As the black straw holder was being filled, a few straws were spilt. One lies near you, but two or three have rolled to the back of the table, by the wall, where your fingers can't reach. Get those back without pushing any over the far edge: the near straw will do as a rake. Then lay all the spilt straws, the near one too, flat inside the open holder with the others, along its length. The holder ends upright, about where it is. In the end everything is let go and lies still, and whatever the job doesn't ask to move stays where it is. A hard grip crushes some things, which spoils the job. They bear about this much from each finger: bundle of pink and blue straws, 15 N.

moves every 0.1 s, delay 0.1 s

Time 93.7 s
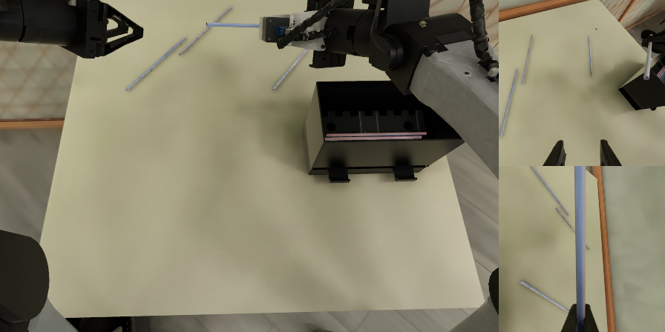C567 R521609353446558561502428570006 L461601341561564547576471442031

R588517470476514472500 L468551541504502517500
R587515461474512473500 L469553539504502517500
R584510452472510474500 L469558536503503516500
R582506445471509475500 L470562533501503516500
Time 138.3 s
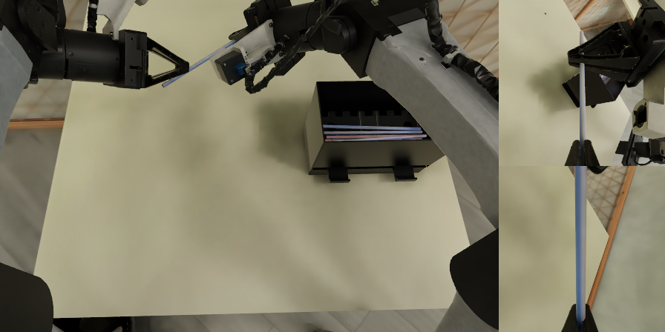C567 R496606343429558540463421549005 L481600325582550528557436449006

R501496500
R501496500
R501497500
R501497500
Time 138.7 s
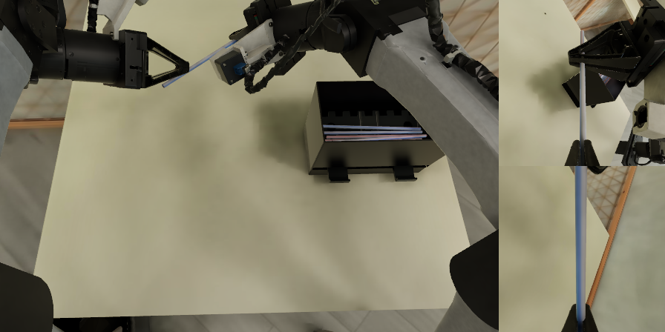C567 R496606343430559540462421548005 L482600325582550528557435449006

R501497500
R501497500
R501497500
R500497500
R500497499
R500497499
R500497500
R500497500
R500497499
R500497499
R500497499
R500497500
R500497499
R500497499 L499500500500499500526
R500497500 L499499500500499500526
L493496498501498500514
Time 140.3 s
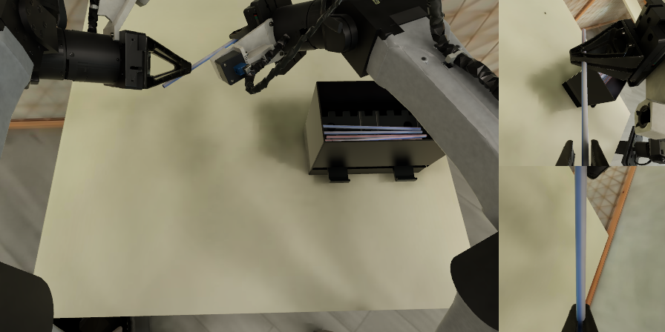C567 R496605343429558540462421547005 L482601325582550528557435449023

R500503501 L488490497502496500500
R499505500 L478484493504493500500
R499505500 L472477489506491501500
R513508503496504497500 L467467485509490502500
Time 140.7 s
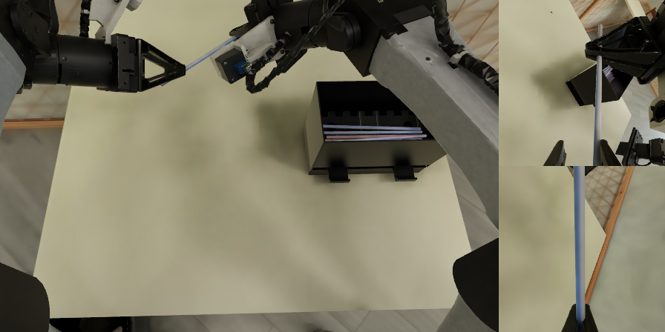C567 R496603343429558541462420547005 L477602325581550531559434453030

R528510505494508495500 L466460484511489502500
R550514506490515491500 L471473484505488509500
R571515507487521488500 L477489484497486516500
R582513502484525486500 L479501483490484520500
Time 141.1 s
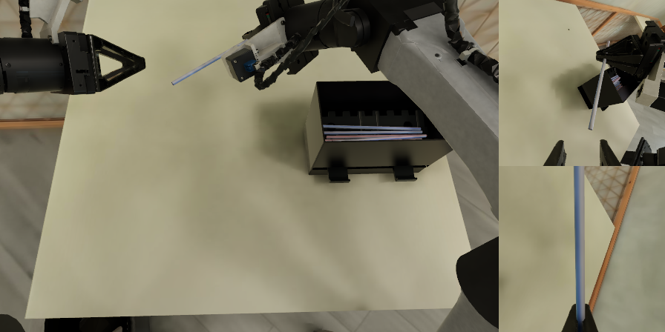C567 R504607344435564542462425554005 L466595322573552544568440457030

R584511494483526485500 L476505481487482523500
R582510485482525485500 L472502478487480524500
R581512477480525485500 L469497476489479526500
R581512471479525485500 L465492473490479526500
